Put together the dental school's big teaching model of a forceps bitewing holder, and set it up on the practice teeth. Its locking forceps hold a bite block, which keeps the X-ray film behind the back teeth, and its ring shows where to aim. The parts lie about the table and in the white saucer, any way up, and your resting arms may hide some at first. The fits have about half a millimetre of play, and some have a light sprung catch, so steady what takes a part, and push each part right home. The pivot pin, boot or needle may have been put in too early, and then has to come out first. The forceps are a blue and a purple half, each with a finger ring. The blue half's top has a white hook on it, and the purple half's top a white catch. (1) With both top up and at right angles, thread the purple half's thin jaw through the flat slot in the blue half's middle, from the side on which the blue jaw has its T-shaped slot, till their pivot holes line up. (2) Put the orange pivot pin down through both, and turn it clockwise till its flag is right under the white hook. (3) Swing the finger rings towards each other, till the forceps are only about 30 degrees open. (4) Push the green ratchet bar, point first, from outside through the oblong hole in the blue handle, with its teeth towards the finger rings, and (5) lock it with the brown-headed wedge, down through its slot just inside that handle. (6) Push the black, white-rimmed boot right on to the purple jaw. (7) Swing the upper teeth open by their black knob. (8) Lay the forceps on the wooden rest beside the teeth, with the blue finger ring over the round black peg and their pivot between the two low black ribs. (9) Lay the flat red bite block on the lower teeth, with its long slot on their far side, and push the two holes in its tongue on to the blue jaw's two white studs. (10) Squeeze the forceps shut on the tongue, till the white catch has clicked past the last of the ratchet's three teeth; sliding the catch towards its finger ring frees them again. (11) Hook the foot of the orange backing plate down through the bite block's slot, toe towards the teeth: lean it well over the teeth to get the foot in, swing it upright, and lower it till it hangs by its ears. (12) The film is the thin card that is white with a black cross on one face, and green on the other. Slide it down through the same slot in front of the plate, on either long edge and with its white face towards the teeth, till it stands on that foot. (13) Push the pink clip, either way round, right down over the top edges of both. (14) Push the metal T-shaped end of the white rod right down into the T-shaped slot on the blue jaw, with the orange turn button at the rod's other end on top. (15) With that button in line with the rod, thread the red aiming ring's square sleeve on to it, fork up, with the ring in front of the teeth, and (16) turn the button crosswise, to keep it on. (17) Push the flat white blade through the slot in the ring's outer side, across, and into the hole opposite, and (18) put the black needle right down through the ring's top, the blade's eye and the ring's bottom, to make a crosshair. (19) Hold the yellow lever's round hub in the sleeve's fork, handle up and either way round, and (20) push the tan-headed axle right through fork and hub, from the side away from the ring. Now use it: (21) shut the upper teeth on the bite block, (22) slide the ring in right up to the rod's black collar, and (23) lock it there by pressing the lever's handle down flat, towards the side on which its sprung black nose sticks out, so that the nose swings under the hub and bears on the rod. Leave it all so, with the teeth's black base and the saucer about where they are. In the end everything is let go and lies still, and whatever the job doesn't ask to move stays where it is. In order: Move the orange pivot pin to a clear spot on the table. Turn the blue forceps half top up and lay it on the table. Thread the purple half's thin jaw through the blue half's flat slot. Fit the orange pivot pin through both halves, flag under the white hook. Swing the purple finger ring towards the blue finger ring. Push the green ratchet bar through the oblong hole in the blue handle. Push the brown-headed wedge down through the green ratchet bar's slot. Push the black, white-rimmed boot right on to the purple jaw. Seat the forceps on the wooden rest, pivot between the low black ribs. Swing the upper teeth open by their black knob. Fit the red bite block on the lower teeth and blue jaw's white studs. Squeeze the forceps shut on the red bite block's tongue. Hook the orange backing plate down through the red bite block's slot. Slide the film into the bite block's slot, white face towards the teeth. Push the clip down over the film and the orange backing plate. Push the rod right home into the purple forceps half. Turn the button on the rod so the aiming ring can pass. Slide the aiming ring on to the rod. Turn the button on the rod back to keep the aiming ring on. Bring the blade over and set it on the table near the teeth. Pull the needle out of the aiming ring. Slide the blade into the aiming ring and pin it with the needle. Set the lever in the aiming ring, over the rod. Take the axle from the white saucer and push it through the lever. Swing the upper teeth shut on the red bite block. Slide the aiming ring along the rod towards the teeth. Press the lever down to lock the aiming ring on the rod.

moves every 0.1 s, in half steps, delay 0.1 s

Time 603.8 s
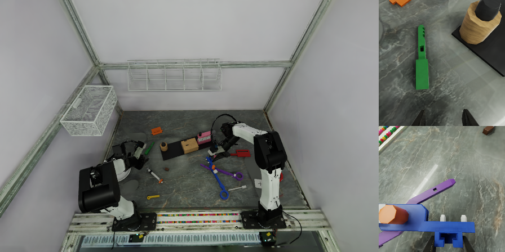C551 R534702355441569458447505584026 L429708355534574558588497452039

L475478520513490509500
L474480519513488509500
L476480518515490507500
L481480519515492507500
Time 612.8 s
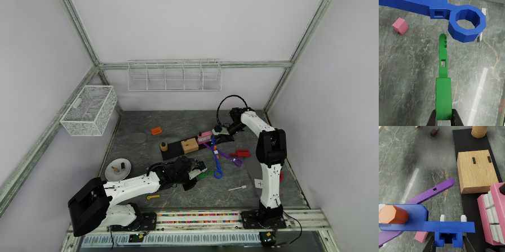C551 R541689378432569476471505595026 L506690322562574525536501407015

L512480515507496493490
L510480514506496494490
L511480512506496494490
L510484511506496494490
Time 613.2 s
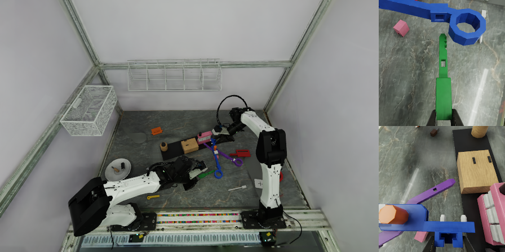C551 R541689378432569475471505595026 L507689323563573527537502407015

L507490507505496496490
L502496504
hold
hold
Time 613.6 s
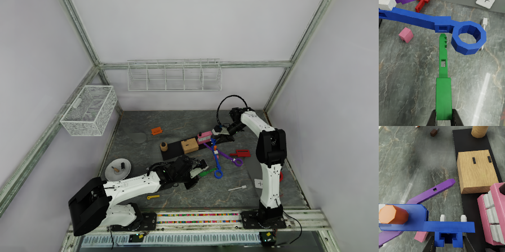C551 R541689378432569475471505595026 L508688324564571529539504408015

hold
hold
hold
L498500499498502499490
L498498499498502496490
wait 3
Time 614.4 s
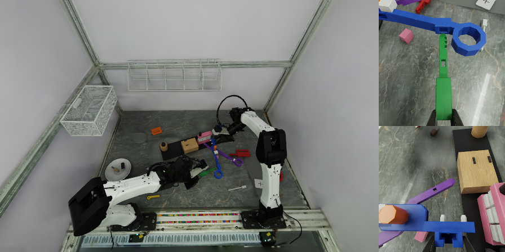C551 R541689378432569475471505595026 L508688324564571529538503408015

hold
hold
hold
L497502498
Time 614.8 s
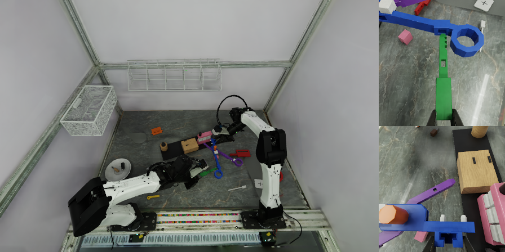C551 R541689378432569475471505595026 L508687324565570528538502408015

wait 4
L501502503
L502502504
hold
hold
L507502504
L513500506
L513500506
L517500506
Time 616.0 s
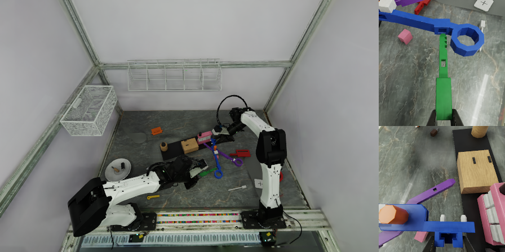C551 R541689378432569475471505595026 L508688324565571528538502408015

L522496507
L522492507
L518488509
L516488508
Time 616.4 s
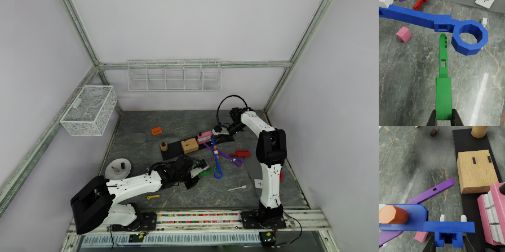C551 R541689378432569475471505595026 L509689324564571528538501407015

L516488508
L515488507
L515490507
L511490505
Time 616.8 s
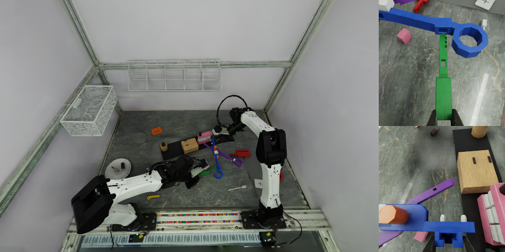C551 R541689378432570476470505595026 L509689325564571527538501407015

L509490504
L507490504
L507490504
L507492504
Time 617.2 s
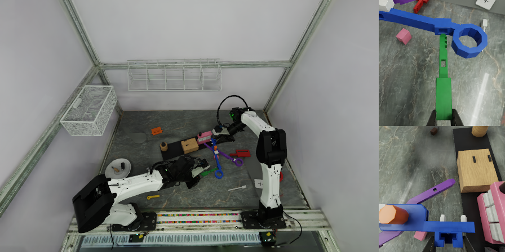C551 R542689378433570476470504595026 L510689325564572528538502408015

L505492503
hold
L498504499
L498504499
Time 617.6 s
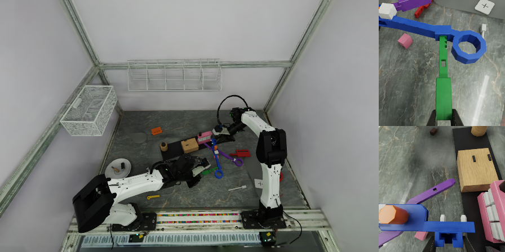C551 R542689378432569476471506596026 L511687326565570529538502408015

L498504499
L498504499
L498504499
L498504499
L498504499
L498504499
L498504499
L509502504
L520502510
L529502514
L534498514
L532498513
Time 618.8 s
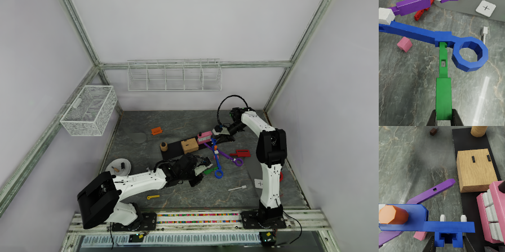C551 R542689378432570476471505596026 L515688327565570529538502408015

L530498512
L521498509
L519498507
L517498506
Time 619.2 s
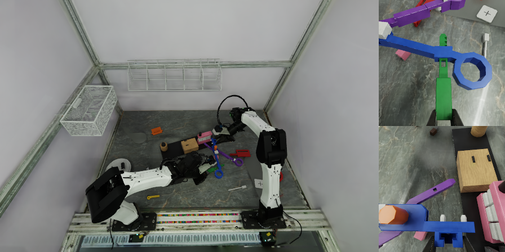C551 R542689378432569476471505596026 L519688329566570529538502408015

L519498507
L514498504
L512498503
L512500503
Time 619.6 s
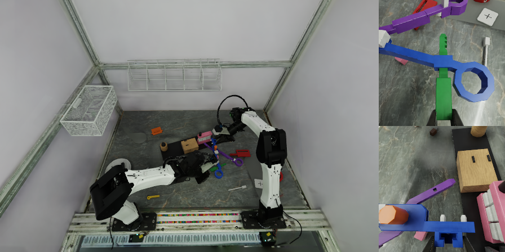C551 R542689378432569476471505596026 L521688330566570529538502408015

L514500504
L512500503
L512500503
L506500502
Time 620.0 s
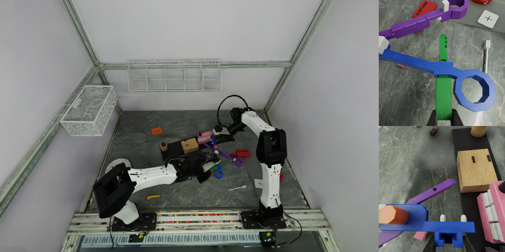C551 R542689378432569476471505596026 L524688331566570529538502408015

L504500500
hold
hold
L501500498498500503514
L501500498498500503509
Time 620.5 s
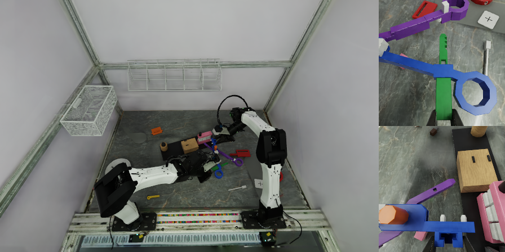C551 R542689378432569476471505596026 L524688331565570529538502408015

L501500498499500502506
L495506497
L493510496
L493510496
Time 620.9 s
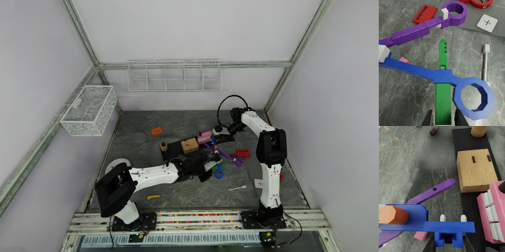C551 R542689378432569476471505596026 L525687332566569529538503408023

L493510496
L474488488
L455464481
L459464483
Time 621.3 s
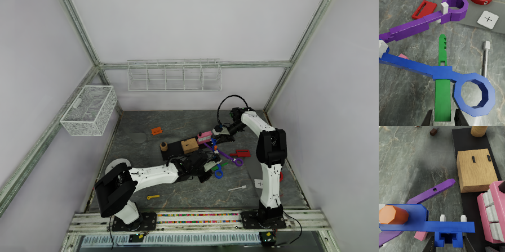C551 R542689378432569476471505596026 L523686330564571528538502408023

L470470488
L483494494
L484510495
L488508497
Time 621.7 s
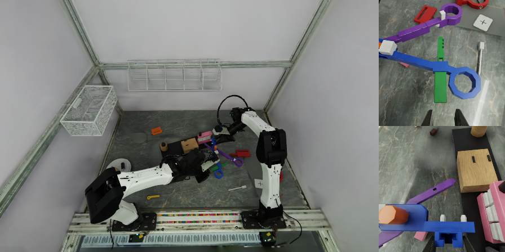C551 R542689378432569476471505596026 L521682329565570529538502408023

L489506498
L492504497
L494498498
L498494499
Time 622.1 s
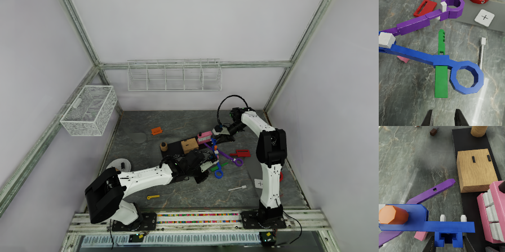C551 R542689378432569476471505596026 L520684329564571528539502408023

L500492500
L500494500
hold
hold
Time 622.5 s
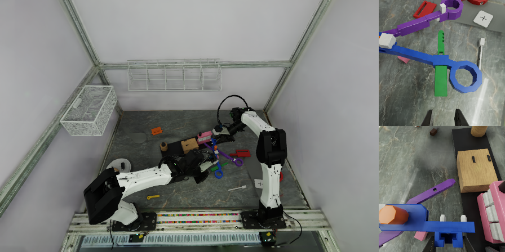C551 R542689378432569476471505596026 L519683329565571528538502408023

hold
L476494485496504507500
L453488470492506512500
L431478467495514518514
L420476470499520523514
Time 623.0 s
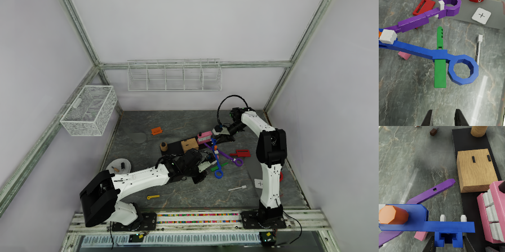C551 R542689378432569476471505596026 L515679326564572526536502407029

L419500486500526533508
L421516497499530542500
L429526507498532544500
L433532512499534547500
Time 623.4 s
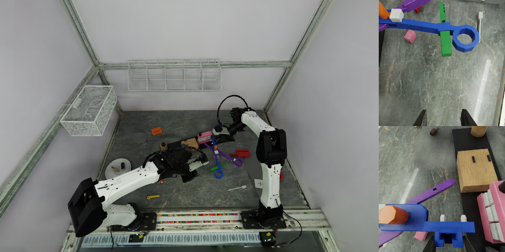C551 R542689378432569476471505596026 L503677328555581522526509404036

L434542510498534548500
L436544511496534550500
L436542514498534548500
L433540519499534549500
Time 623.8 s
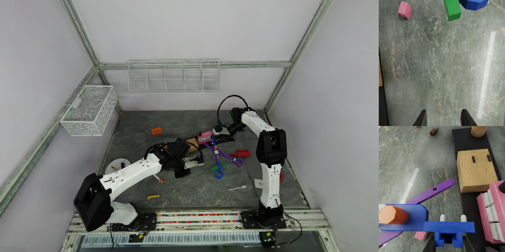C551 R542689378432569476471505596026 L495681332539591514509512401036

L431542522500532552500
L430542524500532552500
L432542525500532552500
L432542525500532552500
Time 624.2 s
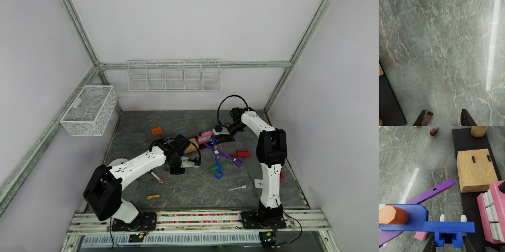C551 R542689378432569476471505596026 L488687336520597510492512401036

L433542526498530551500
L435540527498528551500
L452528519498520537500
L454524516499520535500
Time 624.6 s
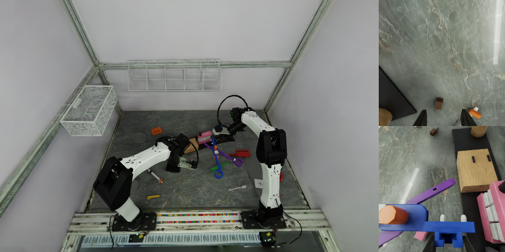C551 R542689378432569476471505596026 L482693341501600509477509403036

L458522514497518534500
L456526512497516534500
L466522509494512527500
L469516508495510526500
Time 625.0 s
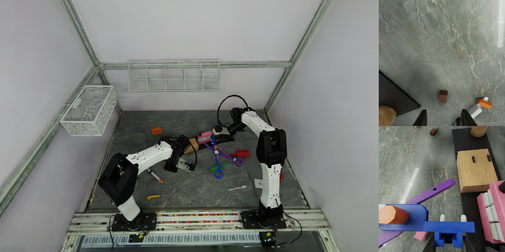C551 R542689378432569476471505596026 L478695343491599511468507405036

L470516507495510523500
L471516505495508523500
L472516506495508523500
L476514504494506520500
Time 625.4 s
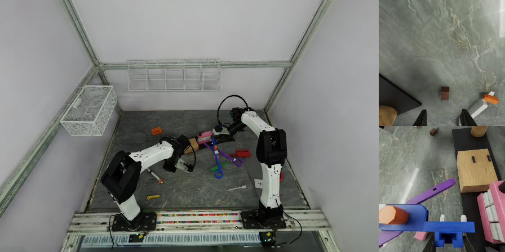C551 R542689378432569476471505596026 L477697344485598511464505407036

L477516502494506520500
L477514502495506518500
L478512500495504516500
L482510498494502513500
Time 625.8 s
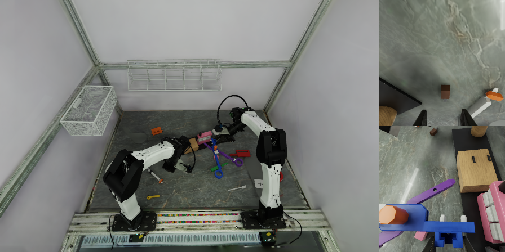C551 R542689378432569476471505596026 L475698345481598511461503408036

L485510497494500513500
L488510497494500513500
L489510495494500510500
L489508495494500510500
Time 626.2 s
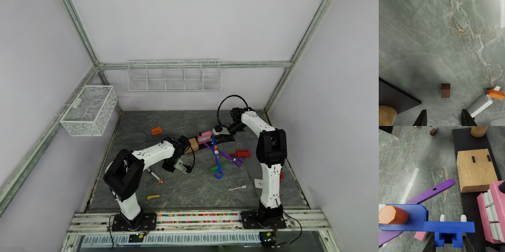C551 R542689378432569476471505596026 L475699345479597511461502408036

L491504496495500508500
L493500496497500505500
L497498498
L498498496
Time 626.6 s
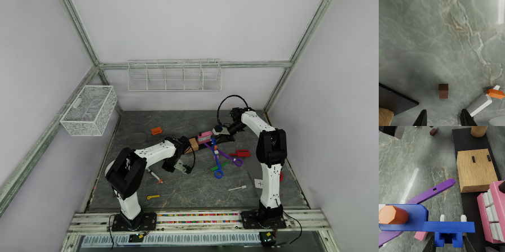C551 R542689378432569476471505596026 L474700345476597509460499408036

hold
hold
hold
hold
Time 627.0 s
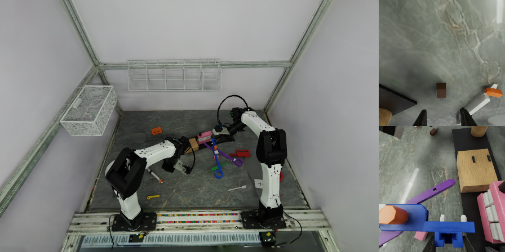C551 R542689378432569476471505596026 L474700345476597509460498408036

L501510506503498499500
L501522513506496499500
L498530511503496499500
L494536506
L490536501
L491532499
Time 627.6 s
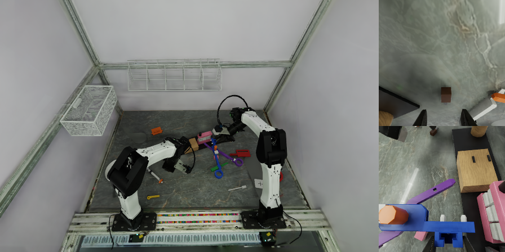C551 R542689378432569476471505596026 L473703346476597510461499408036

L492530502
L492530502
L493530500
L493530500
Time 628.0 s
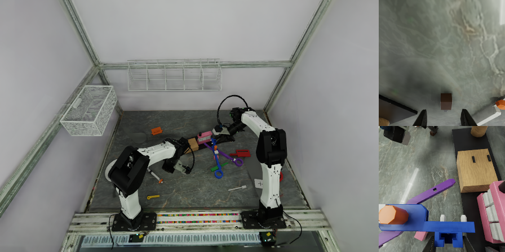C551 R542689378432569476471505596026 L473705346476597510462500407036

L491530496
L487530494498500503500
L489524495
L492520497
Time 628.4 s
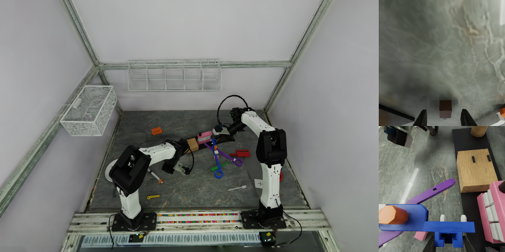C551 R542689378432569476471505596026 L472708346475596509462499407036

L492514497
L493514496
L493512496
L493512496
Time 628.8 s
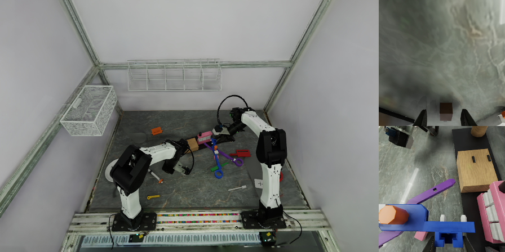C551 R542689378432569476471505596026 L472708346475596509462499407036

L495510497
L497508498
L498504499
hold
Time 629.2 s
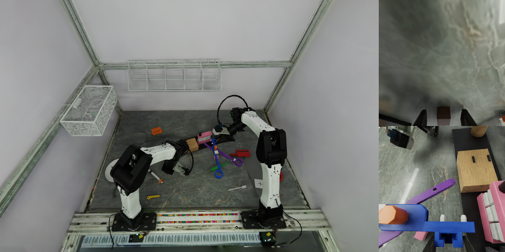C551 R542689378432569476471505596026 L471710346475596509462499407036

hold
hold
L500500500500500500469
L500500500500500500469
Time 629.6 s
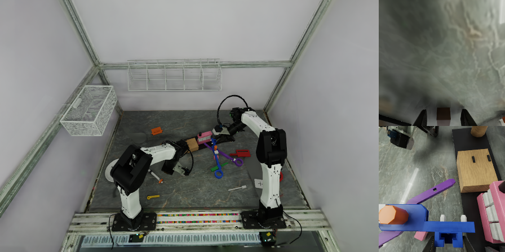C551 R542689378432569476471505596026 L471710346475596509462499407020

L500500500500500500486
L500500500500500500494
L500500500500500500494
L500500500500500500494
R509504504503510499490 L503486495498496496490
R521506509504520500490 L505472492496494495490
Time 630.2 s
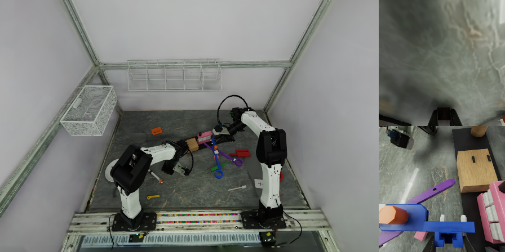C551 R542690378432569476472505596026 L471710346475596509462499407013

R527504513509528501490 L509460487497492493490
R530484524517532504490 L513446487497490491490
R534472522519532503490 L532440494505486482490
R535474513515530503490 L547440501509482475490
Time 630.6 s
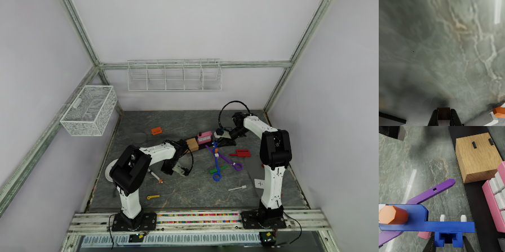C551 R546695376430570484484507599026 L471706345475597506465497406013

R535480501511526502490 L556446502512480470490
R535486497508526503490 L562450504512480467490
R549490494508534503490 L575446501513478461490
R560492491509542501490 L589440502516474453490
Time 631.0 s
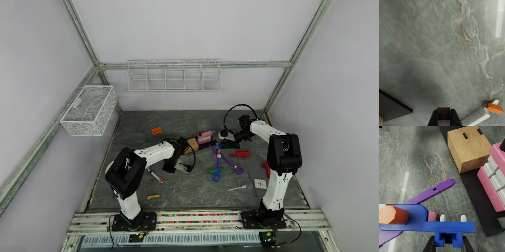C551 R553696372429570493498508600026 L475702344485598508474504404013

R557488496511540502490 L588440504517474454490
R548484507513536501490 L581444507516476456490
R539486513514530500490 L573452509514478459490
R537490509513528499490 L568456508513480461490
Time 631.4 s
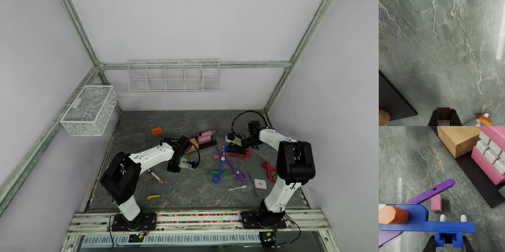C551 R561697368428569506516508598026 L483697343499599513486513402013

R549494501511534498490 L578452505515478458490
R564498493509542497490 L588446500517474451490
R576502489509546497490 L594444494517472447490
R577502490510548495490 L596442495517470444490
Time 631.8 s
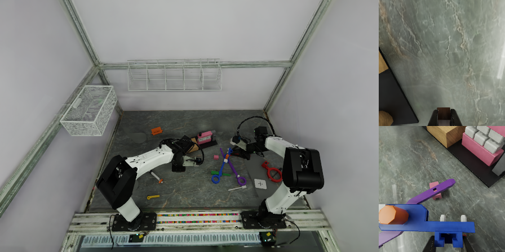C551 R569699362430569518534510593026 L490693342513597521499521402013

R578504493510548495490 L594446494517472444490
R575504494510550495490 L594446494516472446490
R567502500510542495490 L587448498515474450490
R556498505512534493490 L579446506514476452490
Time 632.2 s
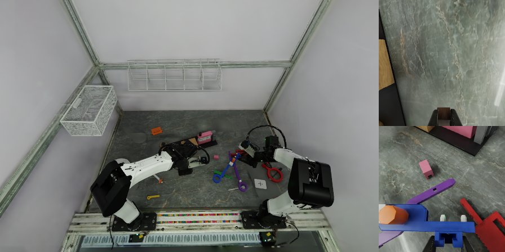C551 R580702355436570533556512582026 L499690338527592528514525404013

R548496510512528493490 L571446512515476455490
R546496506512526493490 L565446513516476456490
R535494508512520493490 L567442514516476456490
R524490515512512493490 L567436517517476454490
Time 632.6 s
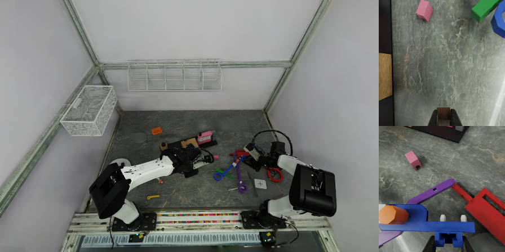C551 R585704353441570540566512575026 L506689337537586535527526407013

R516486520512506493490 L568432520519476453490
R514486519512506493490 L565430520519474453490
R514488519512504493490 L572430513521472449490
R514488519512504493490 L581426507522470443490
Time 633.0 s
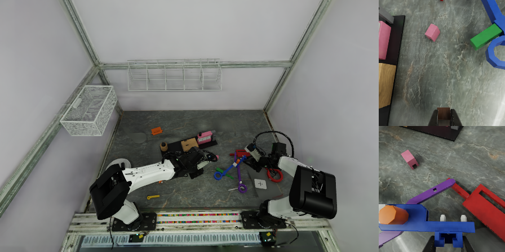C551 R586704354442570542567511574026 L512687337544579543541526412013

R512490515509504494490 L588426504523468439490
R508492510506502494490 L590422508523466434490
R504496505 L592422512523464434490
L590428512522462433490
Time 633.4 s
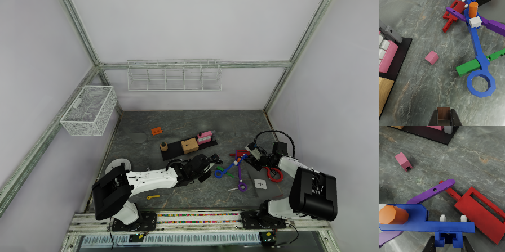C551 R587702355445570546568506573026 L523684334553564556556523420013

L586436507520464435490
L582436505519464434490
L582440502518466435490
L583440501518468435490
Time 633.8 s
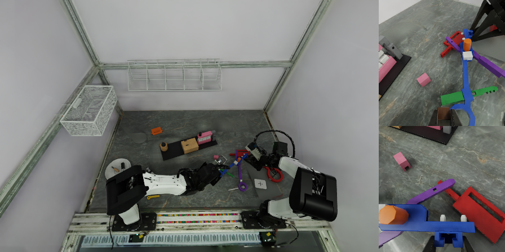C551 R587702355445570546568506573026 L534685331556548567570516430013

L575452501516472441490
L567456503513478447490
L554458504511482453490
L540452504510486459490
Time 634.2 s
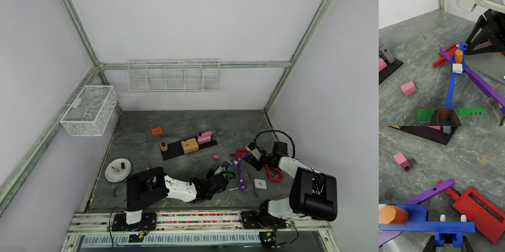C551 R587702355445570546568506573026 L542691329555537575578509438013

L531456503507492467490
L525460502507494471490
L523468501506496475490
L520476499504498479490
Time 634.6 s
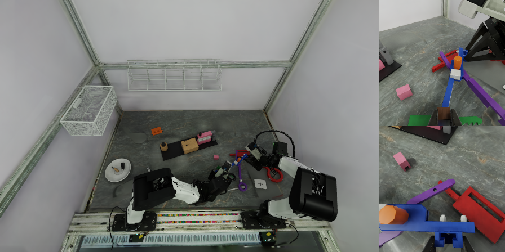C551 R587702355445570546568506573026 L544692330555533577580506441013

L519478496503500481490
L518478495502500482490
L517482496503500485490
L515488495501500487490
